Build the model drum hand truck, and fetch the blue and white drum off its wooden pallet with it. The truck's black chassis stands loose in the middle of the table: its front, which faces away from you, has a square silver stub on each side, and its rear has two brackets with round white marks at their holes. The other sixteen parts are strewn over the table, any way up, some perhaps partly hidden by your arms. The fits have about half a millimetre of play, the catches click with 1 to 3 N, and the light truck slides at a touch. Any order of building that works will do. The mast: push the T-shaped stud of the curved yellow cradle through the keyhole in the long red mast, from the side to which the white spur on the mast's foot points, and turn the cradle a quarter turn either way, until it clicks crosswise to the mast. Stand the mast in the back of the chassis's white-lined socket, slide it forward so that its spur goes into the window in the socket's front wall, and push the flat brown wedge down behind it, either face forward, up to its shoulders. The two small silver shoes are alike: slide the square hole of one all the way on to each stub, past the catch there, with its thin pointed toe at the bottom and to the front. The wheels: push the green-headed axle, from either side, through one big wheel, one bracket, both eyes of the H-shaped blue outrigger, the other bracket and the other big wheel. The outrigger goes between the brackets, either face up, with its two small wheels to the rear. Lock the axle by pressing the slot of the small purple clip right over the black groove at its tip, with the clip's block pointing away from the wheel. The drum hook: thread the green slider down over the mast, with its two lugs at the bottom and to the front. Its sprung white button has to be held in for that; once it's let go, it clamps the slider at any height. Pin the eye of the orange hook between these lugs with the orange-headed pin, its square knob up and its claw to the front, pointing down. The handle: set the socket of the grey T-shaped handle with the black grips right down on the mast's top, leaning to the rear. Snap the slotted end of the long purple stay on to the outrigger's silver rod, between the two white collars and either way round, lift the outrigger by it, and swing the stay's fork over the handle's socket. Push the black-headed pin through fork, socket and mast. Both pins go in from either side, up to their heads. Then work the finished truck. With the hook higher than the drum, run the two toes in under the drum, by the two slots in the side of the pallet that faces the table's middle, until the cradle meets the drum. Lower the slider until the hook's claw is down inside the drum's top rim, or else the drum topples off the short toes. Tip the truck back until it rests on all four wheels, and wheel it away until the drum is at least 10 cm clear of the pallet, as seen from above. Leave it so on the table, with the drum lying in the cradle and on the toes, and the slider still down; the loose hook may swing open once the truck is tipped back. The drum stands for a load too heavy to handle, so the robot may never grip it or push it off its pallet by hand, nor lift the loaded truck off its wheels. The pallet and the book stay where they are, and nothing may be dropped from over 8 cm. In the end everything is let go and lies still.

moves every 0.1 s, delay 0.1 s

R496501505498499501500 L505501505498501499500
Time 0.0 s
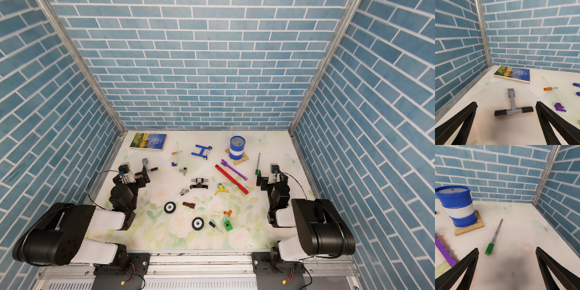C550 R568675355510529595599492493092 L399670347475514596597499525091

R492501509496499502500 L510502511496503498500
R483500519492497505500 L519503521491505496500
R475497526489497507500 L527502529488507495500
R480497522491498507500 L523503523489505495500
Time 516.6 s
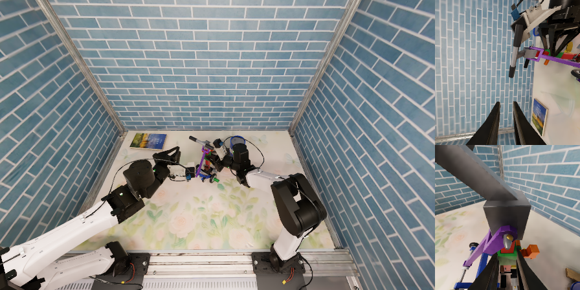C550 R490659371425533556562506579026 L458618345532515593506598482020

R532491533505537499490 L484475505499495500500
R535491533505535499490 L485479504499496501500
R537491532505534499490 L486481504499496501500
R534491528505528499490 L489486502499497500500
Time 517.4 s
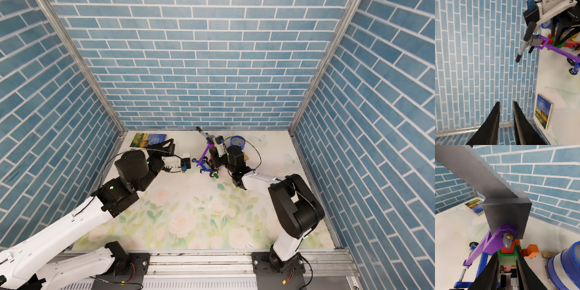C550 R496659377445535576582504557026 L454612346528517595506598481020

R530491521505515500490 L493488501501498500500
R530491521505514500490 L493488501
R530491520506513499490 L493488501
R527491518506512499490 L493488501
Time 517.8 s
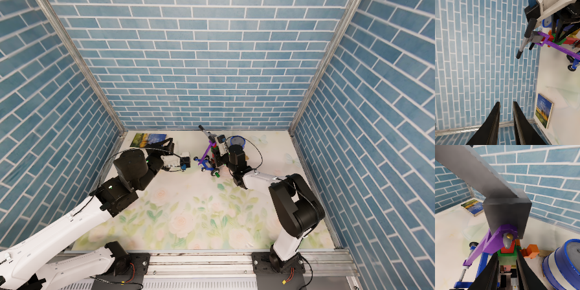C550 R499659379447535578584504555026 L454612347528516595506598481020

R524491516505511500490 L494488501
R521491514505510500490 L495490501
R520491514505510499490 L495492500
R520491514505510500490 L495492500
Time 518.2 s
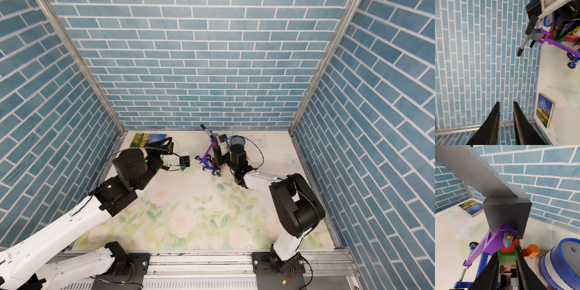C550 R500659380448535578584504554026 L453611347527516595506598482020

R520491514505510500490 L495492500
R518491513505509499490 L495492500
R514491510505508500490 L497494500
R508491506505505500490 L498497499
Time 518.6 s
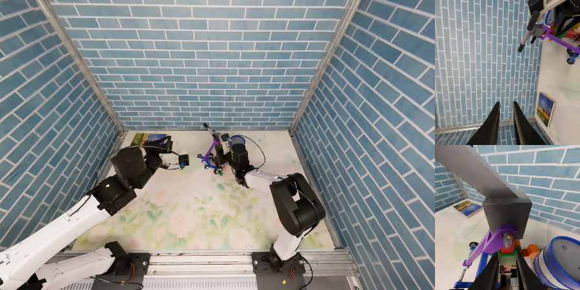C550 R504659382453534582587503549026 L452609347526516595506598482020

R502491503504502500490
R498491501503500501490
R497491500503499501490 L499498499
R496491499503498501490 L499498499
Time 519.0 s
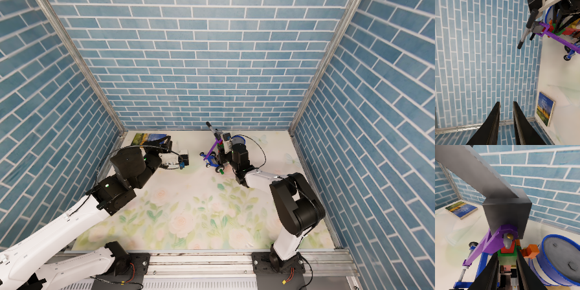C550 R506659383457534583589502546026 L452609347526516595506598482020

R496491499503498501490 L500498500
R496492499503498501490
R496492499503498501490
R496492499503498501490
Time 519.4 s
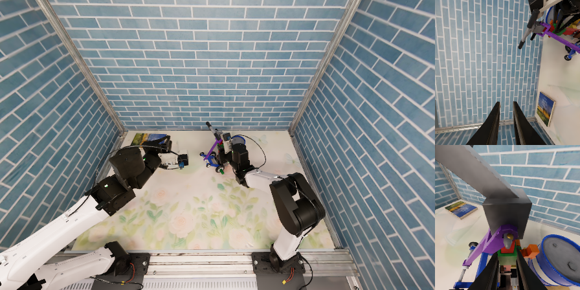C550 R506659383457534584589501546026 L452609347526516595506598482020

R496492499502499502490
R497494499
R497498498
R498501498
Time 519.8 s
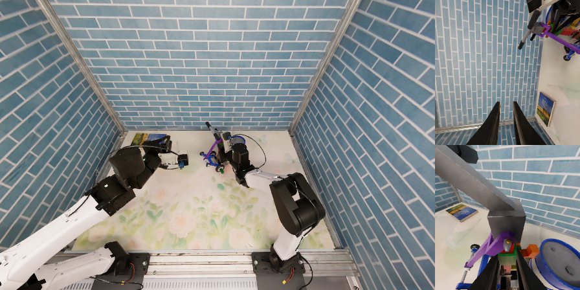C550 R506657384456530585589501546026 L452609347526516595506598482020

R499502498
R499502498
R499502498
R500502498
R501502499
R501502499
R501503500499499499490
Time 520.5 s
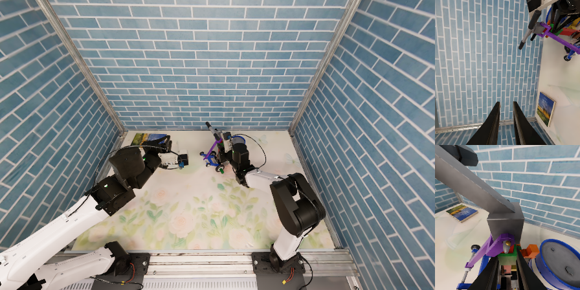C550 R506656384456530585589501546026 L452609347526516595506598482020

R503503501
R504503502
R507503503500499499490
R509503504
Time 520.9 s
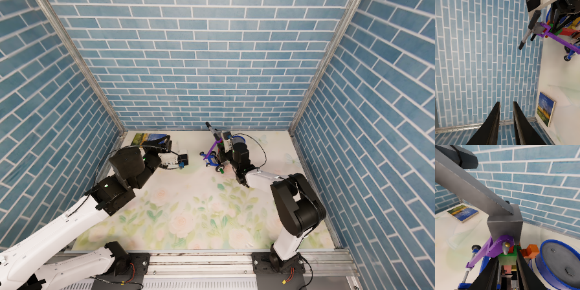C550 R506656384455530584588502547026 L452609347526516595506598482020

R508503504
R508503504
R510503505
R510503506
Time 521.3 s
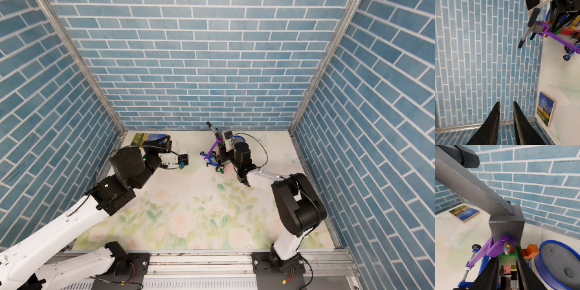C550 R506656384453530583588503548026 L452609347526516595506598482020

R512503507
R514503507501502498490
R513503507501502498490
R515503508501503497490
